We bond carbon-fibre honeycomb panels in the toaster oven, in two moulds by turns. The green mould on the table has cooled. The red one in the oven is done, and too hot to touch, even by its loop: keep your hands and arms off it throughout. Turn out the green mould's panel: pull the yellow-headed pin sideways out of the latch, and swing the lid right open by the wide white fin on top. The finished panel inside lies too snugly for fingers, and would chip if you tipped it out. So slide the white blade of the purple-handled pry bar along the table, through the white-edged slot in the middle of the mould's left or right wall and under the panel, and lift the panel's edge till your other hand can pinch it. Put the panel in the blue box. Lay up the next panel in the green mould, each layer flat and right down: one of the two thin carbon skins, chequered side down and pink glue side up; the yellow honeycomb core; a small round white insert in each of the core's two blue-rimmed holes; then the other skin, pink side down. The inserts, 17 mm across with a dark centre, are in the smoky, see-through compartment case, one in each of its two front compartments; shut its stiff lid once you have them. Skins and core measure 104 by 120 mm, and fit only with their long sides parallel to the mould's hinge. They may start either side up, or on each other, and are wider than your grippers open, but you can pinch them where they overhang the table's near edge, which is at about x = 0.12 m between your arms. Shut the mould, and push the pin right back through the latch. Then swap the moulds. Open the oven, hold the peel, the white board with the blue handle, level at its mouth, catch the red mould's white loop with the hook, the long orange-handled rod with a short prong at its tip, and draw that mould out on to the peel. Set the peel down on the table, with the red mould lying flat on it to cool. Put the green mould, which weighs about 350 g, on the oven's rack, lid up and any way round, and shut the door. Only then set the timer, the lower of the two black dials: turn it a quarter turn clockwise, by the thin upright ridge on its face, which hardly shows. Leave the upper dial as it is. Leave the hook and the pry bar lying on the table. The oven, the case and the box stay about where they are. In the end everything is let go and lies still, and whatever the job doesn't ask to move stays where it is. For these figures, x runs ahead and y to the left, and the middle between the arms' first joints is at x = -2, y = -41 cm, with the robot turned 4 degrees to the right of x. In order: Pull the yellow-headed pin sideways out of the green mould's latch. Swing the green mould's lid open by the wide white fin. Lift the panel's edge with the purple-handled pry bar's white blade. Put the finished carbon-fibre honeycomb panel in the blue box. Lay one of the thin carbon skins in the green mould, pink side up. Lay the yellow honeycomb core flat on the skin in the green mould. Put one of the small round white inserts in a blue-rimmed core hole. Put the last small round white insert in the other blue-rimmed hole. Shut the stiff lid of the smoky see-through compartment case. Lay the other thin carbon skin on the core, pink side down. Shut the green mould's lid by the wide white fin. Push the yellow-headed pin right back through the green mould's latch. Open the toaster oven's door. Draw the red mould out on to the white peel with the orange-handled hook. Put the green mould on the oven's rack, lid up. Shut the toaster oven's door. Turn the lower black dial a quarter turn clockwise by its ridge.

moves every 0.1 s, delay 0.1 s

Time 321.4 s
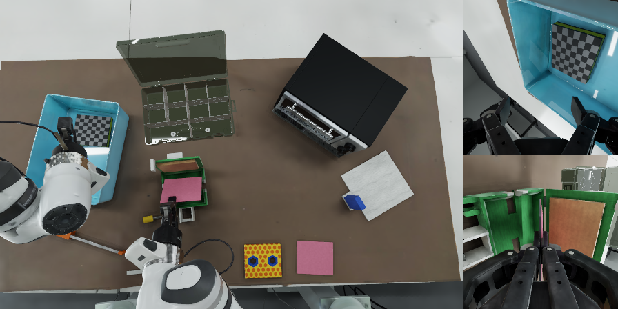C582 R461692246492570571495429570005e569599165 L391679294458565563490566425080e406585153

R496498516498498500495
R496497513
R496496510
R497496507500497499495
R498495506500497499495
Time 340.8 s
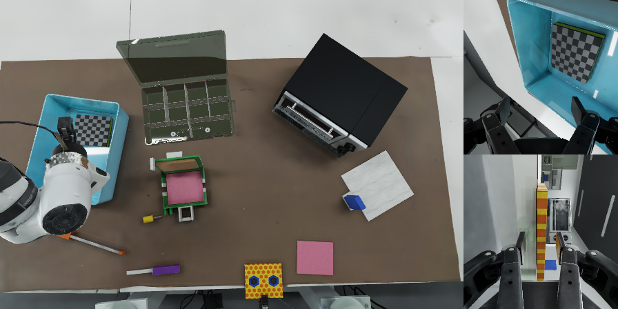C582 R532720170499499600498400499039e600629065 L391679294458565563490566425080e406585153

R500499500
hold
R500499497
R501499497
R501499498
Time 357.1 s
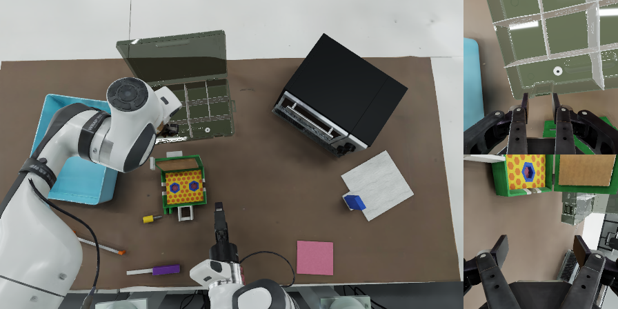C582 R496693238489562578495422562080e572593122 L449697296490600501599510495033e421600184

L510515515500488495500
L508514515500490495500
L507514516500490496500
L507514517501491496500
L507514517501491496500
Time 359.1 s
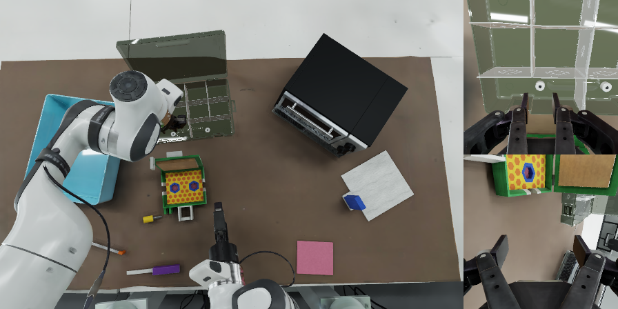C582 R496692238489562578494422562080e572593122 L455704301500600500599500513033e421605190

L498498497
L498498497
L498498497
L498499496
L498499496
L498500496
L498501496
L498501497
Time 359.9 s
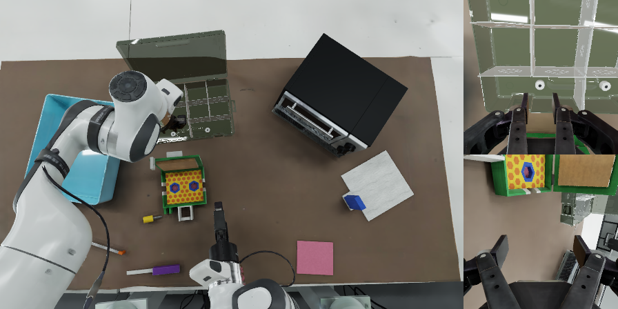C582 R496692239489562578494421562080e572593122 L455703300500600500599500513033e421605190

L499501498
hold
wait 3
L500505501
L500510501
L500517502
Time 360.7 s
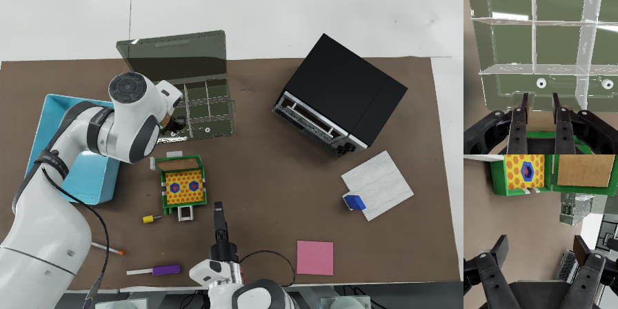C582 R496692239489562578494421561080e572594122 L455703299500600500599500513033e421604189

L501524503
L502521504
L503522505
L503521507
L503521507
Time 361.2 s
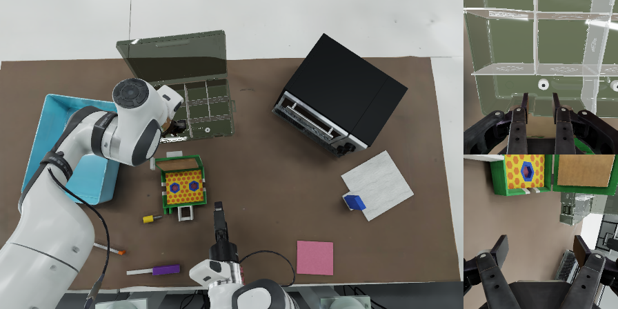C582 R496692239489562578494421561080e572594122 L454709298500600499599501513033e421605190

L503517508
L503516507
L503515508
L503515507
L503515507
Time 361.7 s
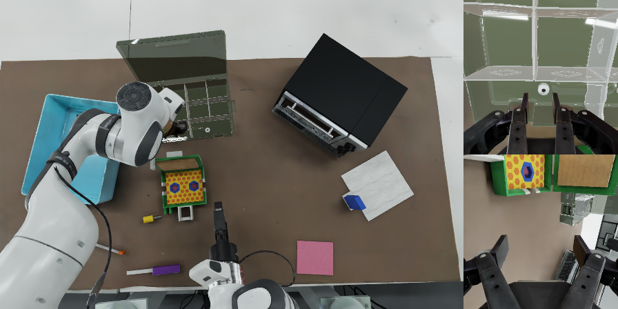C582 R496692239489562578494421561080e572594122 L454713298500600499599500513033e421606191

L503516507
L503514507
L503511507
L503508507
L503506508
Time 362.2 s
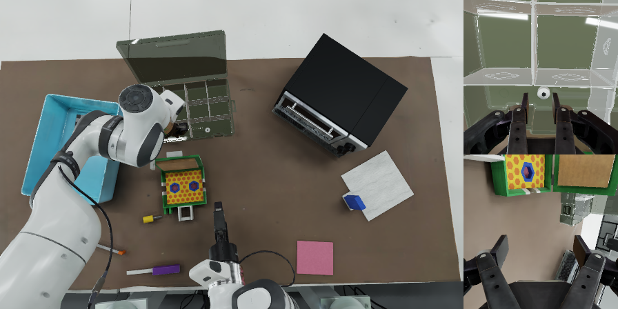C582 R496692239489562578494421561080e572594122 L454716298500600499599500513033e421607192

L503506507
L503506507
L502504506
L501502505
L501502505
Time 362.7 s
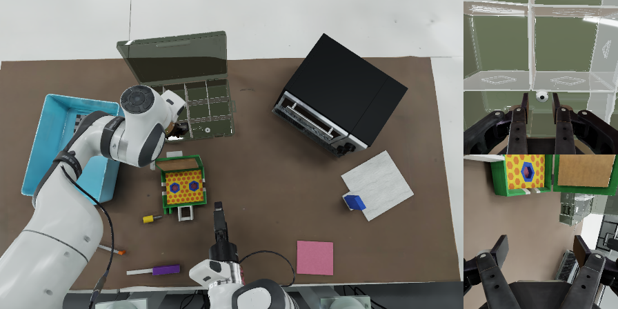C582 R496692239489562578494421561080e572594122 L455717299500600500599500513033e422607192

L501502504
L501502504
L501503502
L500503501
L500503500
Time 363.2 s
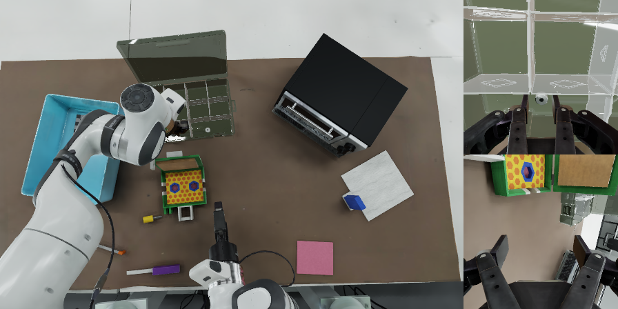C582 R496692239489562578494421561080e572594122 L455717300500600500599500513033e422608193

hold
L500502499
L500502499
L500502499
L500502499
L500502499
L500502499
L500502499
L500502499499501501468
L500502499499501501468
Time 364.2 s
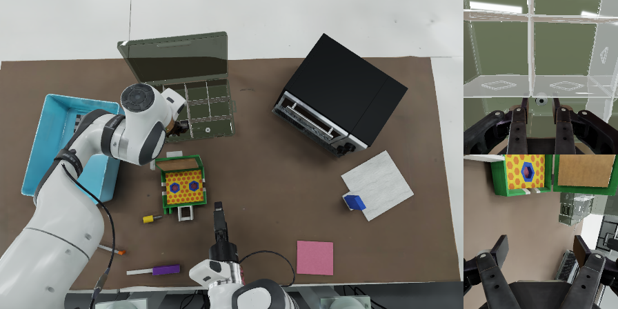C582 R496692239489562578494421561080e572594122 L455717300500600500599500513032e422608193

L500502499499501500468
L498500498499500500485
L497500498499500500486
L497500498499500500486
L497500498
L497500498
L497500498
L498500498
L498500498
L498500498
L498500498
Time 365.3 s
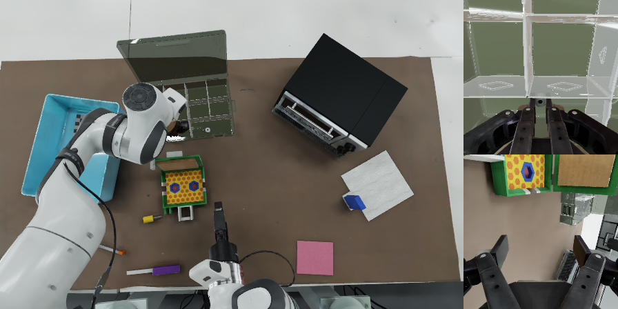C582 R496692239489562578494421561080e572594122 L455717300500600500599500513015e422609194

L498500498
L499500498
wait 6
L500495499
L500490499
L499476499
L500463499500501500490
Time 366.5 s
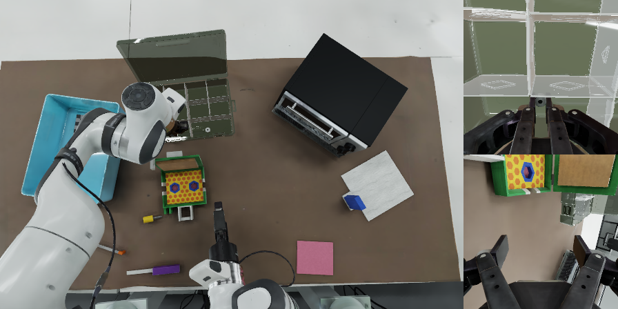C582 R496692239489562578494421561080e572594122 L454717300499600498599501513015e422608193

L502447500
L505434501503502500490
L508422494503503499490
L509415486503503499490
L511413476503506499490
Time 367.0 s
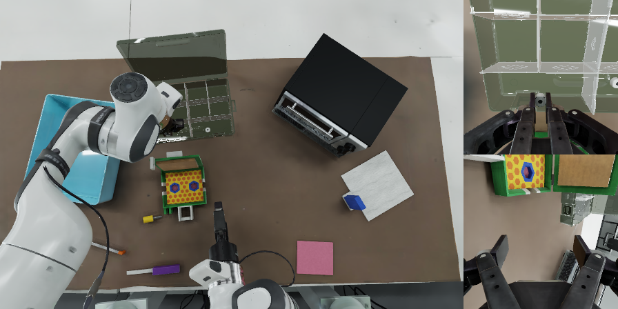C582 R496692239489562578494421561080e572594122 L453703298499600497599502512015e421604189

L513412469503508499490
L512435476503507499490
L514442468502509499490
L516446461502512499490
L519460453501514499490
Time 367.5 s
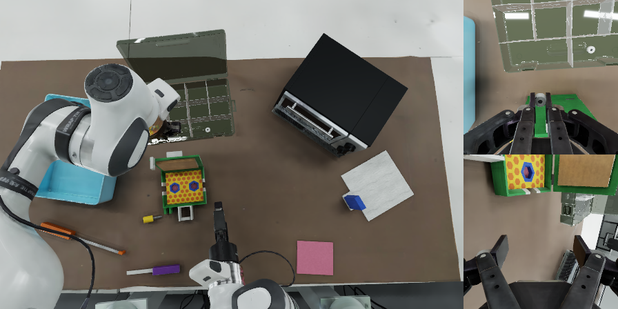C582 R496692239489562578494421561080e572594122 L457677287498600497600502502015e419595176

L520470448502514498490
L520480446502514498490
L515487458502510498490
L513498461502509497490
L512507463503509496490
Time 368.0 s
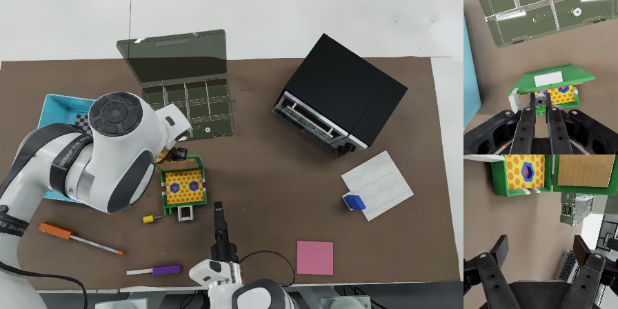C582 R496692239489562578494421561080e572594122 L461672271495600496599504486015e418589165

L513515461503510496490
L513512467503508496490
L512513467503508496490
L511515467503507495490
L510520466503508495490
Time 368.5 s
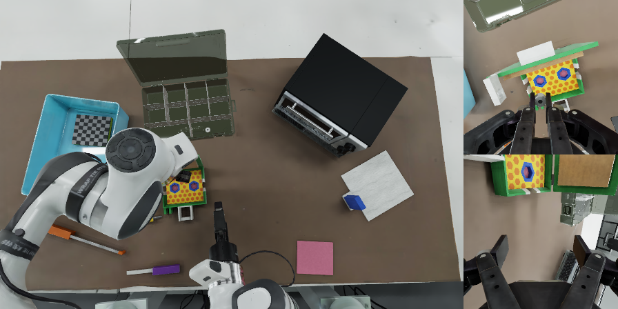C582 R496692239489562578494421561080e572594122 L462681261494600495597504476015e417586158

L509515472503506495490
L506519477504506495490
L504522483504507495490
L503526486504507495490
L503521489503506495490
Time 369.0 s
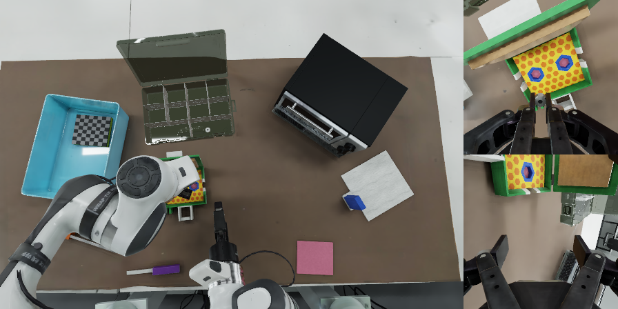C582 R496692239489562578494421561080e572594122 L461694251494600495594504466015e416585153

L503516497503505495490
L503511504503504495490
L502508510503503495490
L503507513503503495490
L504506514503502496490
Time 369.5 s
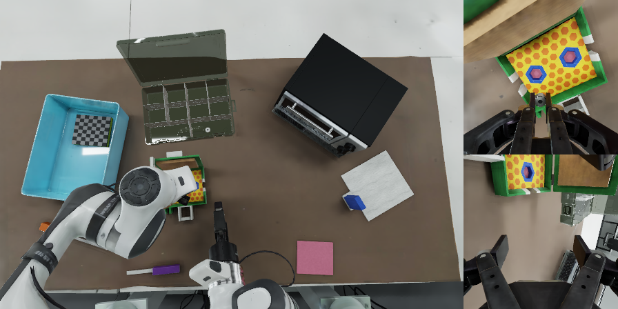C582 R496692239489562578494421561080e572594122 L458702249495600495592503461015e416585154

L506504513503502496490
L507503513503502496490
L506501512503502496490
L506501513504501497490
L505501513504501497490
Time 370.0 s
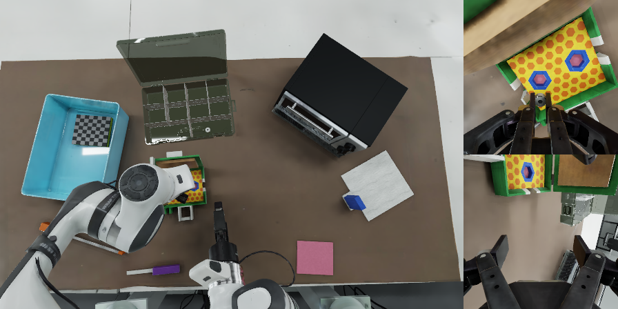C582 R496692239489562578494421561080e572594122 L457707251495600495591502459015e416586157

L506498512504501497490
L506496511504501497490
L507494510504500497490
L507493510504500497490
L507492510504500497490
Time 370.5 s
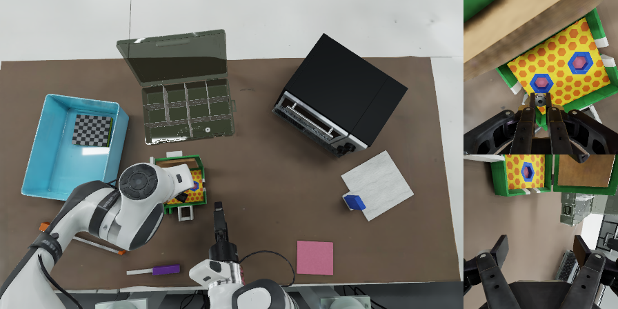C582 R496692239489562578494421561080e572594122 L457708251496600495591502458015e416586158

L507492510504500497490
L506493508503500498490
L506494504
L505494501
L505495500
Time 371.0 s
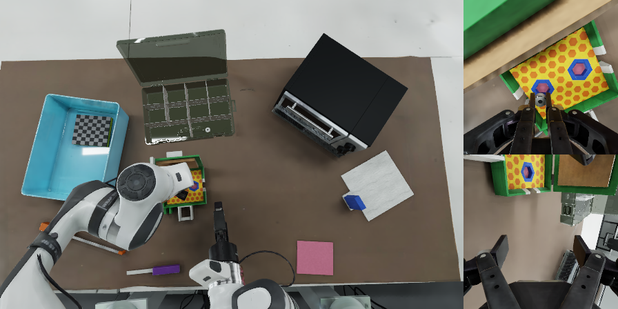C582 R496692239489562578494421561080e572594122 L457708254497600498591502458015e416586158

L503496499
L501497499
L500498498
L499499498
L499500498
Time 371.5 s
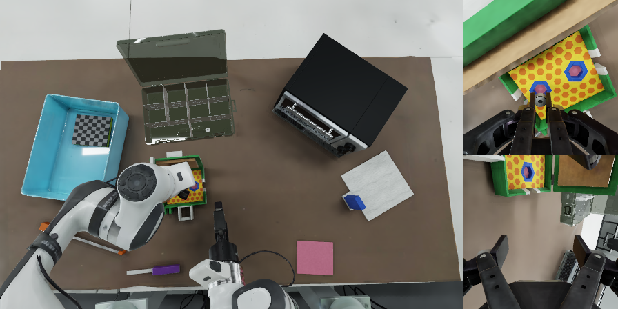C582 R496692239489562578494421561080e572594122 L459706254498600499591501458015e416586157

L499500498
L499500498
L499500498
hold
hold
hold
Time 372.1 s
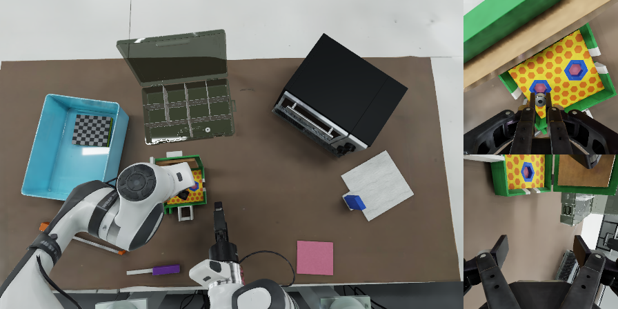C582 R496692239489562578494421561080e572594122 L458706254498600498591501458015e416586157

hold
L500502500
L500504500
L500510500
L500514500
L500515501
L501517502
L502518505
L502517505
L502515506
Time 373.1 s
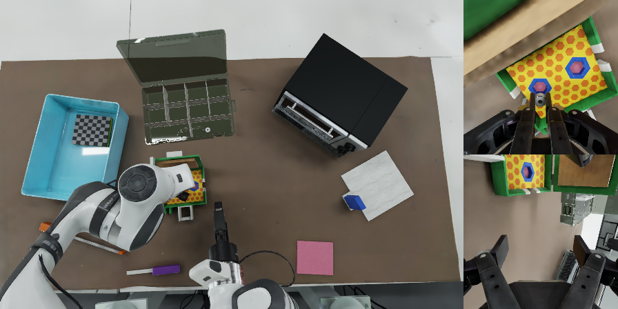C582 R496692239489562578494421561080e572594122 L458709252497600497591501458015e417586158

L502512505
L502511505
L502511505
L502514505
L501516504
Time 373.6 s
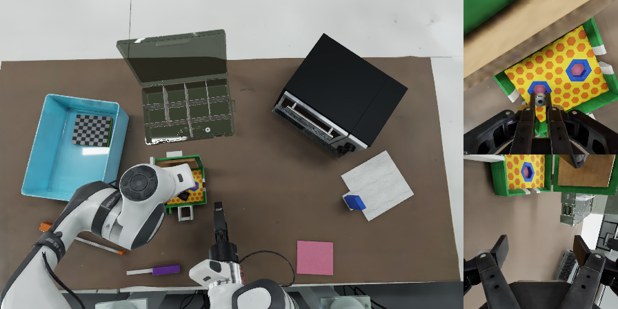C582 R496692239489562578494421561080e572594122 L458711253498600497591501458015e417587159

L501514504
L500510504
L500507504
L500505504
L500505504
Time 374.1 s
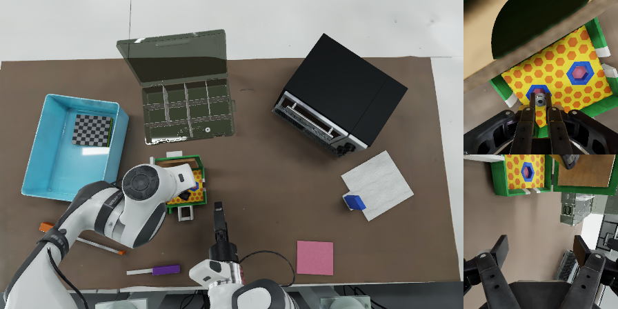C582 R496692239489562578494421561080e572594122 L458713253498600497591501458015e417587161

L500505504
L500505503
L499504502
L499503502
L498501501
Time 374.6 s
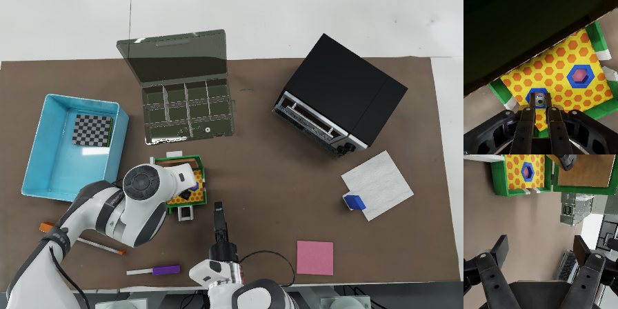C582 R496692239489562578494421561080e572594122 L459714253499600498591500458015e417588161

hold
hold
R515500501 L499500501500500500516
R530500502 L499500500500500500516
R543500503 L499500500500500500516
R544501500 L499496500500500500508
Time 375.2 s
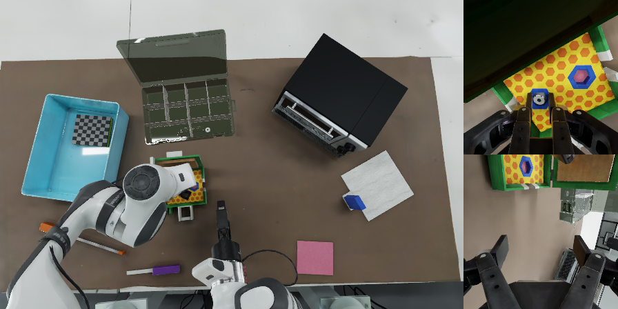C582 R499692240490562578494421561080e572593122 L459714254498600498591501458027e417588161

R540501498 L499492500
R526500496 L499481500
R515497496 L499470500
R507495497503500501500 L502456495500498500500
R504494497504500500500 L504446489
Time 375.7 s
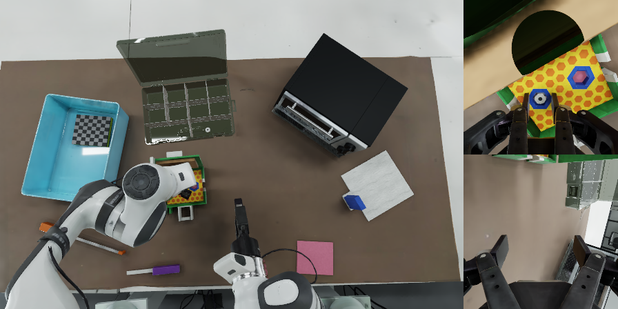C582 R510694240490564576494423564080e576592121 L459711255498600499591501458031e417587159

R504494498504500500500 L506447486499497500500
R504494498504500500500 L511446486499496499500
R505494499504500500500 L514446487499494499500
R505495500504500499500 L518446489499493498500
R504496501503500499500 L516457491498495498500
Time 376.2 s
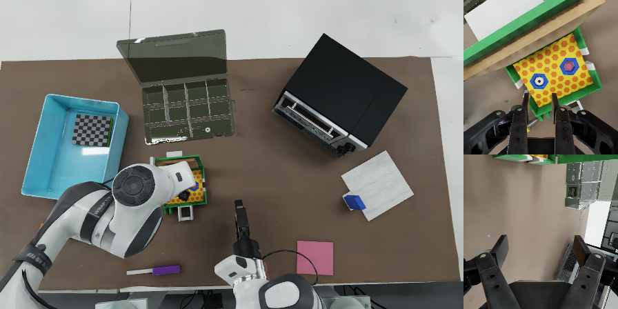C582 R510693240489563576495423563080e576592119 L460695253496600500593503463031e416585152

R502498501 L517459500498495498500
L517461510497494497500
L519459518497493497500
L518467516497494497500
R499502500 L519472523497494498500
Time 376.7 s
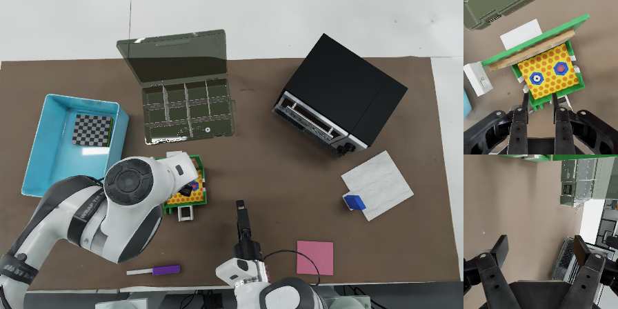C582 R511692240490561579494421560080e574594115 L463681257497600502595504470031e415585151

R499502500 L520477529496493498500
R499502500 L521477536496493498500
R499502500 L518481532497494498500
R499502500 L518486536497494499500
R499502500 L518490538497492500500
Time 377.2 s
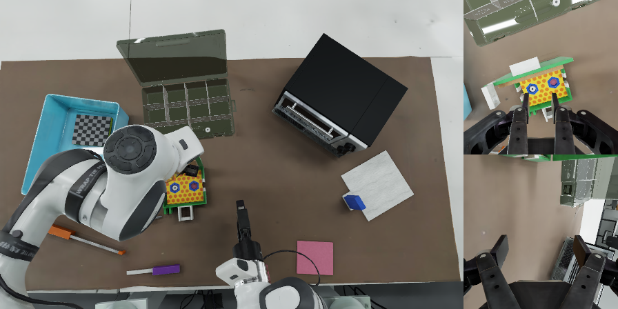C582 R511692240490561579494421560080e574594115 L468673267499600501598502479031e418587160

R499502500 L519491543498491500500
R499502500 L518493535498493500500
R499502500 L520502534498493500500
L521510533498493500500
L523516535498492500500
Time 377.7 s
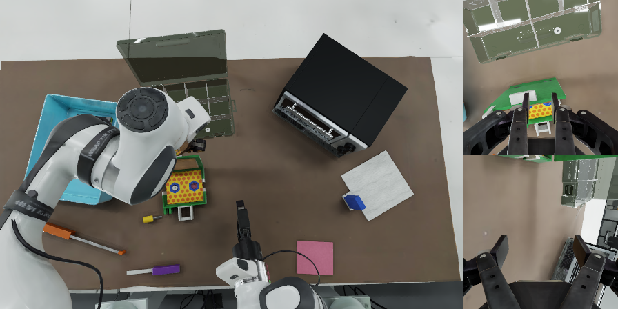C582 R511693239489562578495421562080e574594116 L473674282499600501600501491031e422594174

L520514528498494500500
R500499502 L519519527498494500500
R500498502 L517523525498493500500
R500498502 L517527526498493500500
R499498502 L514522522499494500500
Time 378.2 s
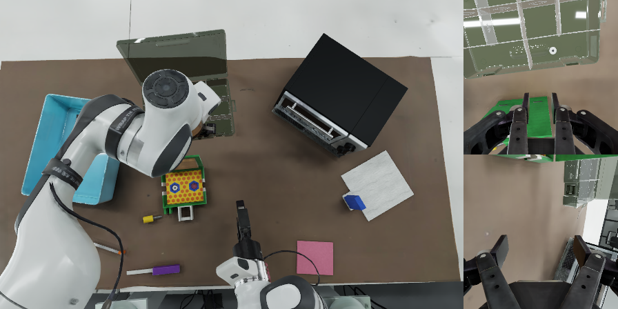C582 R511693240489562577495422562080e575593116 L479684292499600500600501501031e426602185

R499498502 L515524522499495500500
R499498502 L514524521500496500500
L513523519500496499500
L512521517501496499500
L510516515501497499500
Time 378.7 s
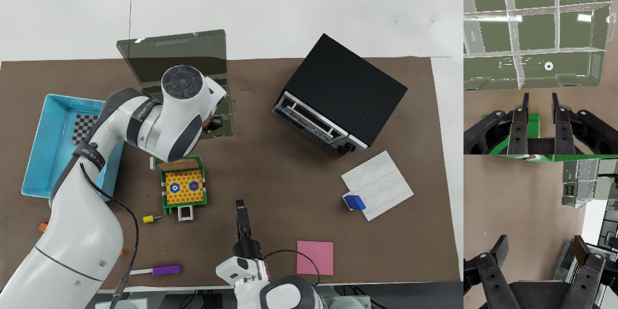C582 R511692240489562578494421562080e575593117 L482696299499600499600501507031e429610192

L508508511
L507504509
L506502508500499500500
L506502508
L506503508
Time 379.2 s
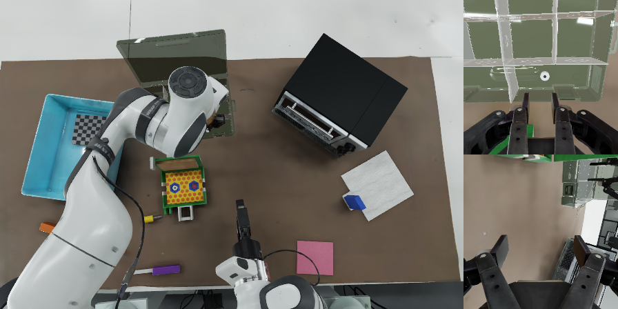C582 R511692240489562578494421562080e575593117 L484700301499600500600501510031e431614195

L506504507500499500500
L505504507
L505503506
L504500506
L504498505
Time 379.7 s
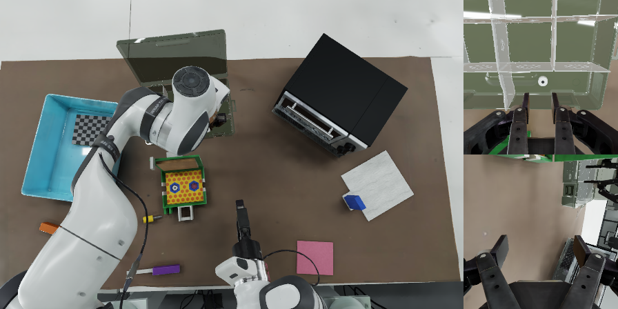C582 R511692240489562578494421562080e575593117 L484703302499600499599501511031e432616197

L503496504
L503495503
L503494503
L503495502
L502497501
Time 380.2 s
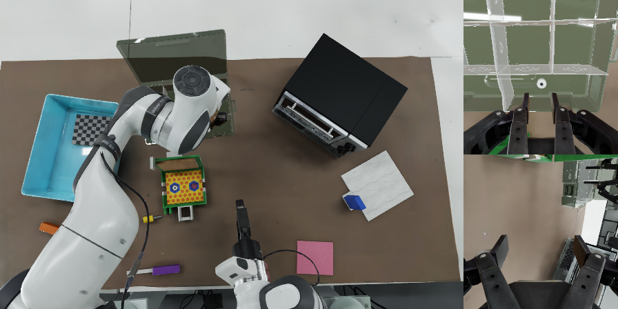C582 R511692240489562578494421562080e574594117 L485703303499600500599501511031e432617197

hold
L500501498
L499501498
L499500498
hold
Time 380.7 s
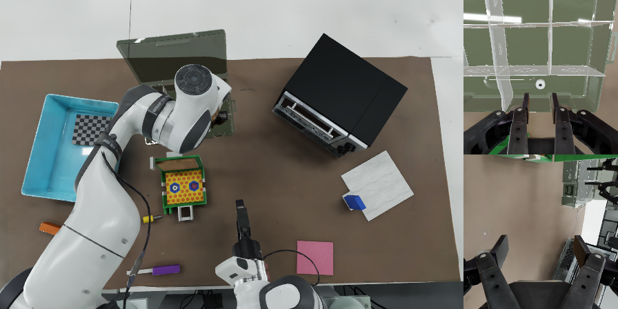C582 R511692240489562578494421562080e574594117 L485703304499600500599501511031e433618198

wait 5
L501504499
L501509499
L501517499
L501525499
L501529499
L501528500
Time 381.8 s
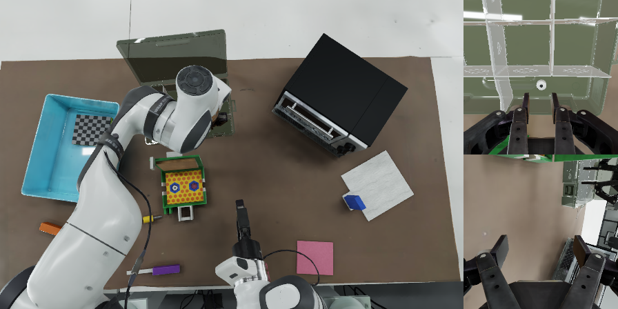C582 R511692240489562578494421562080e574594117 L485707303498600499599502511031e433619199

L501524500
L501518500
L500514500502499499500
L500513501
L500512500
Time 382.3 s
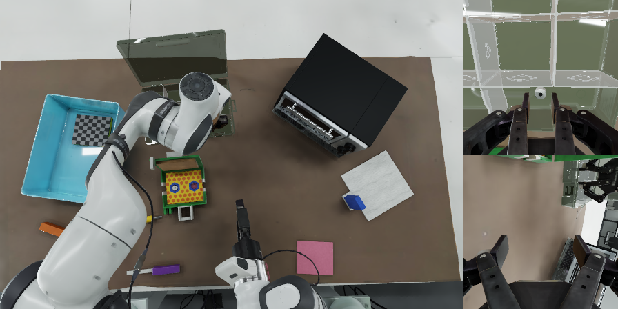C582 R511692240489562578494421562080e574594117 L485714303499600499599501511031e433621200

L501513500
L501511500
L501509500
L501508500
L501506500
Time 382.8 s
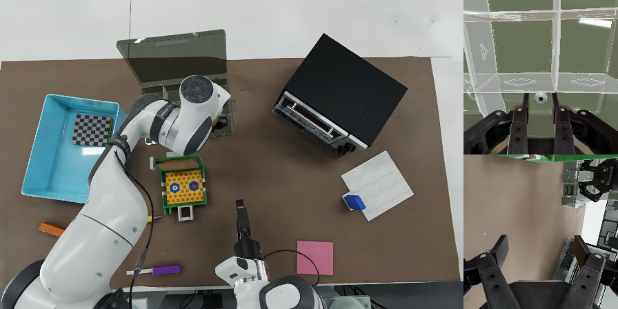C582 R511692240489562578494421562080e574594117 L485716303499600499599501511031e433621200

L501505500
L501505500
L501505500
L501504499
L500503498
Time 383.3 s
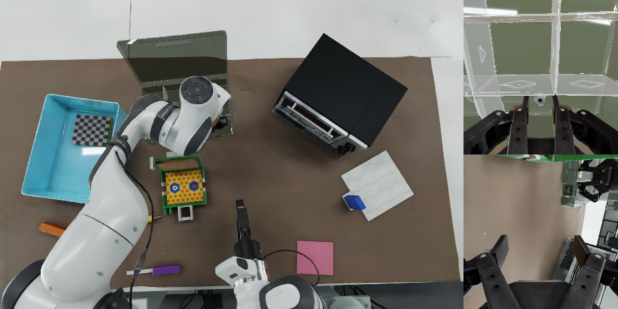C582 R511692240489562578494421562080e574594117 L485717304499600500599501511031e433621200

L500502498
L499502498
L499502497
L499502497
L499502497
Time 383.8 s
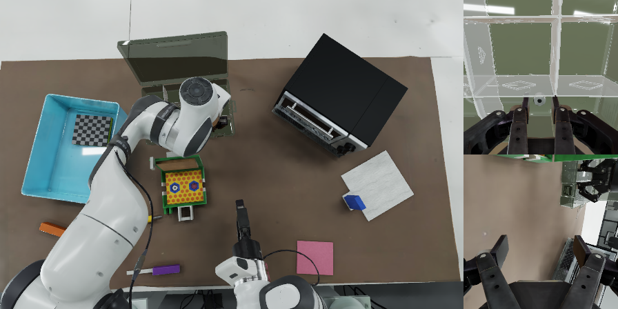C582 R511692240489562578494421562080e574594117 L485717304500600501599500512031e433621200

L499502497
L499502497
L499502497
L499502497
L499502497499500501470
L499502497499500501470
